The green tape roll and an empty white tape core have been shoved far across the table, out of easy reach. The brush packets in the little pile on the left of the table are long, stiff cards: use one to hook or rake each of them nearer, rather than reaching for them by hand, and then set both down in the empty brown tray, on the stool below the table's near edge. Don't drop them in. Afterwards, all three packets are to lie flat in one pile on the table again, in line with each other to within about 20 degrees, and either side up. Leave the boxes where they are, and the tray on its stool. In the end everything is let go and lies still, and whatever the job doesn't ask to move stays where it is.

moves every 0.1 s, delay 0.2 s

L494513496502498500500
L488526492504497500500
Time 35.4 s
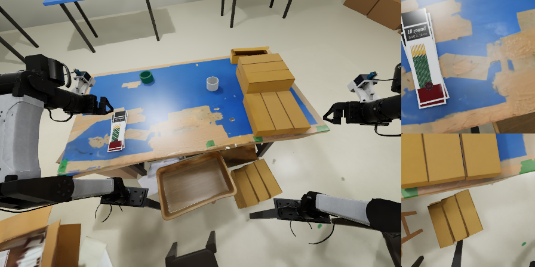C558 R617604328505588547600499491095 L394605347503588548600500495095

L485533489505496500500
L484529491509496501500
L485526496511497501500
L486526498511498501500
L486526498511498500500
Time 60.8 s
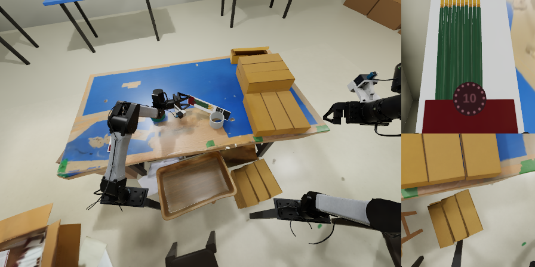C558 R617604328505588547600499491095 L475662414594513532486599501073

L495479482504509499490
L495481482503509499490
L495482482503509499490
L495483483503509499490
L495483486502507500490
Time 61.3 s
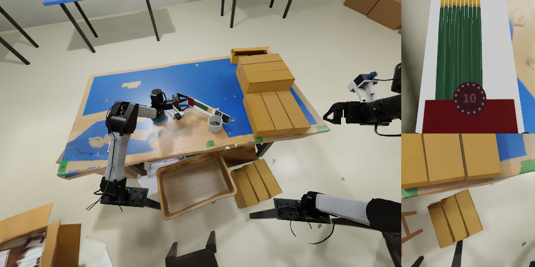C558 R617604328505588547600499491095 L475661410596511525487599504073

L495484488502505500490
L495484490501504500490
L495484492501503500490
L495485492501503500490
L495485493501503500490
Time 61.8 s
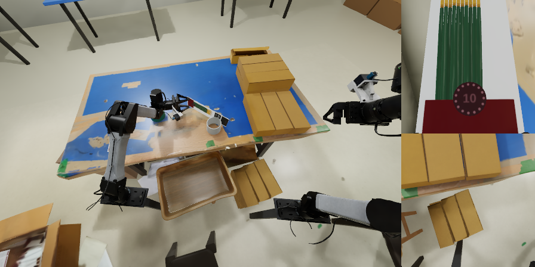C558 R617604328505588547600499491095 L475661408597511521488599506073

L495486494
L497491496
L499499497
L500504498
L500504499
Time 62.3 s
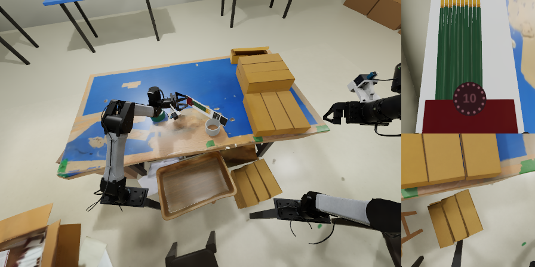C558 R617604328505588547600499491095 L474656406598510519488599508073

L500503500
L501503500
L501502501
L500502501
L500502501
L501502501
hold
hold
L500502501
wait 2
L500478502500498500490
L500454503500496500490
L489438504497491497490
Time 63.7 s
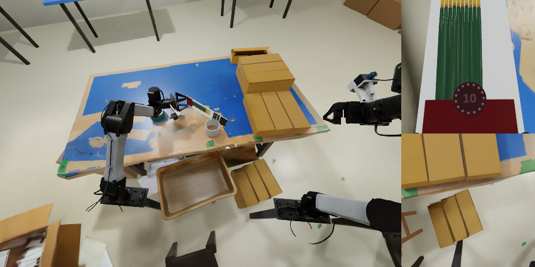C558 R617604328505588547600499491095 L474656406598510518488599507073

L478427506495486494490
L464446505491483491490
L454472507487480489490
L463491507488484491490
L464494506488484490490
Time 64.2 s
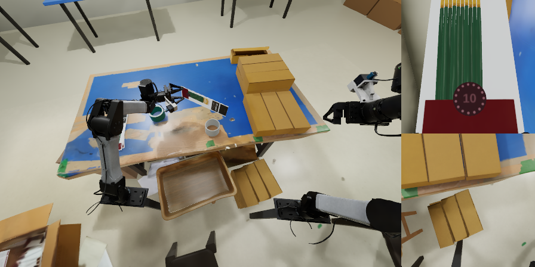C558 R617604328505588547600499491095 L467639406596507528492600501073

L463486504490484489490
L470482502494487490490
L464478503495485490490
L460477503494483489490
L468479501496486491490
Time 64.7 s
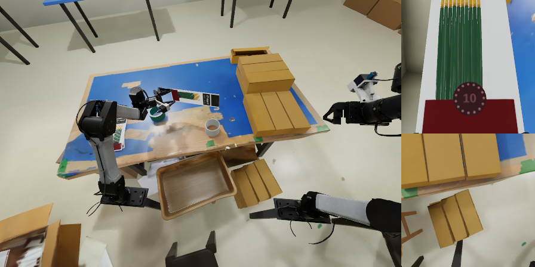C558 R617604328505588547600499491095 L453643406590506544504598480073

L465480501495484490490
L462481500493483489490
L469483498495486491490
L464482499494484490490
L461482498493483489490
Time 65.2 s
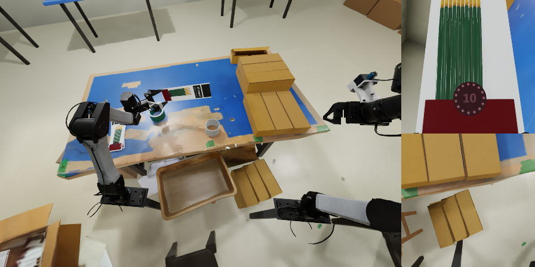C558 R617604328505588547600499491095 L440642405581504558518593469073

L455485493490480487490
L451484493490479487490
L452484492490478486490
L453485491490478486490
L454487489489478486490
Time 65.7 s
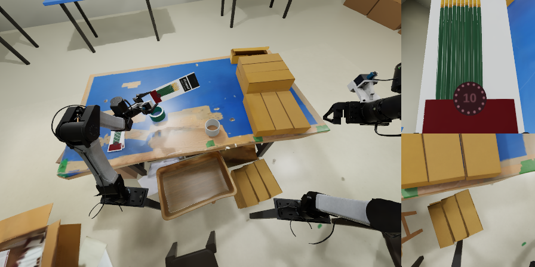C558 R617604328505588547600499491095 L427642403569506572534585461073

L454489488488478487490
L455492487487479487490
L455495485486479486490
L457499483485479486490
L458501481484478486490
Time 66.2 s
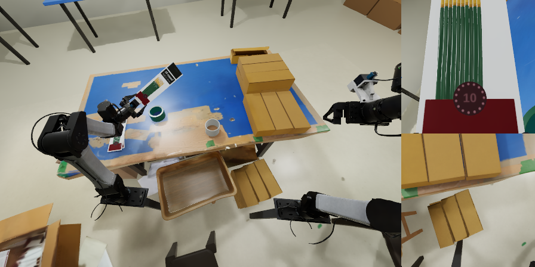C558 R617604328505588547600499491095 L408640397548510587559570459073

L460501480484478486490
L460502479484478486490
L460504477483478486490
L461506476483478486490
L464508474482479486490
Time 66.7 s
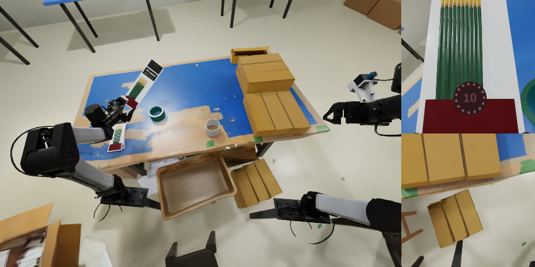C558 R617604328505588547600499491095 L394639389528521594578552465073

L466509472482479486490
L467512469482479486490
L468513468482479486490
L471516464482479487490
L473518462482479487490
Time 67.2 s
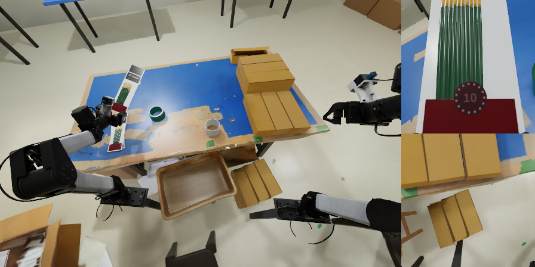C558 R617604328505588547600499491095 L380640379509538592592531478073

L476520460484480488490
L479523458484480488490
L485522466487484491490
L488524466488486491490
L488525465489486492490
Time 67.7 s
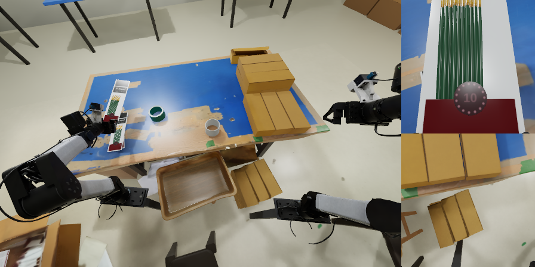C558 R617604328505588547600499491095 L371646365495555583599513497073

L487524464490486493490
L490529468492488494490
L492533473493490496490
L494537476494492497490
L493526484497494499490
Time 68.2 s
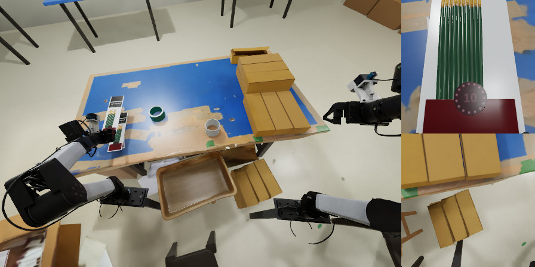C558 R617604328505588547600499491095 L368655354490566574599504510073

L492521493500496501490
L492517499503497503490
L494518501504498504490
L494515501504499504490
L492508504505499504490
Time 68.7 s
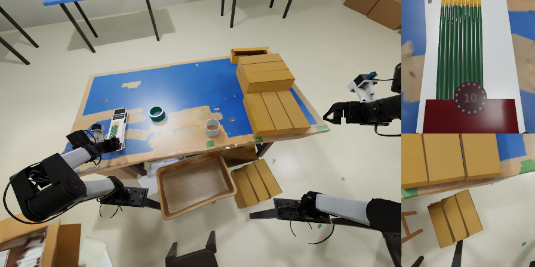C558 R617604328505588547600499491095 L368670345490574567599498516073

L490501506505499505490
L492501505505499504490
L494503505504500504490
L495505503503500503490
L495505503503500503490
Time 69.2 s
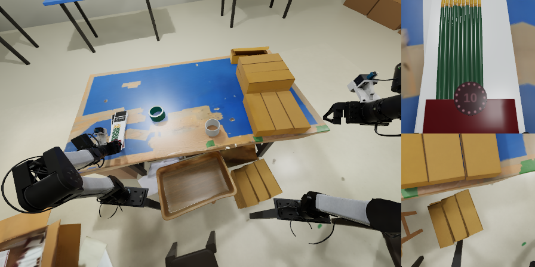C558 R617604328505588547600499491095 L368675345489573568598499517073

L497507502502500503490
L497506501502500502490
L498504500
L499503499
L499502498
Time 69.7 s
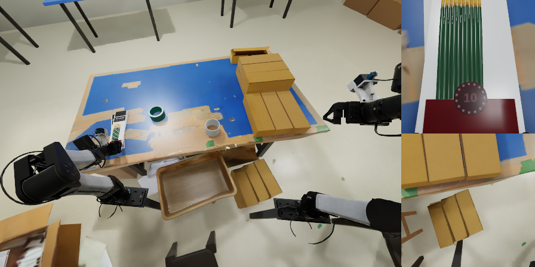C558 R617604328505588547600499491095 L367677346488571569598500517073

L499502498
L499502498
L499502499
hold
hold
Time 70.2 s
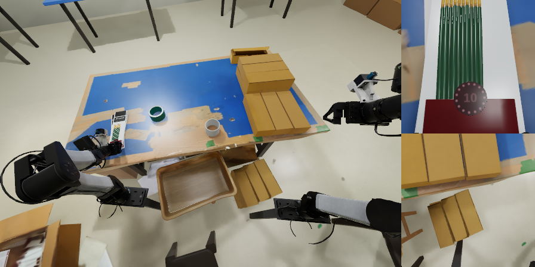C558 R617604328505588547600499491095 L367678346488571570598500517073

hold
hold
L500500500500500501516
L500500500500500501516
L500500500500500501513
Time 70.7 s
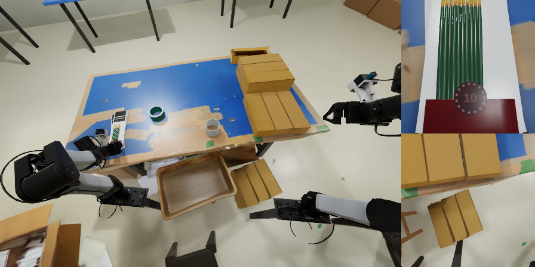C558 R617604328505588547600499491095 L367678346488570570598500517074

hold
hold
hold
R486506504500497500495 L499486503
R473511507500494500495 L499472504
R462516510500493500500 L498459506
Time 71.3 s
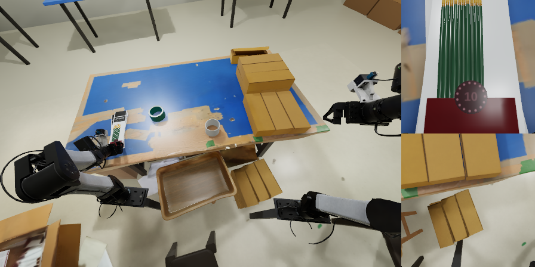C558 R617604329504588547600499492094 L367678345487571570598501518088

R472510508501496500500 L498463507
R474508509503498499494 L506472507496500497500
R472508511504498499494 L513479508493501495500
R464513512503495499500 L515473512493501496500
R473509511503497500500 L510474510496500497500
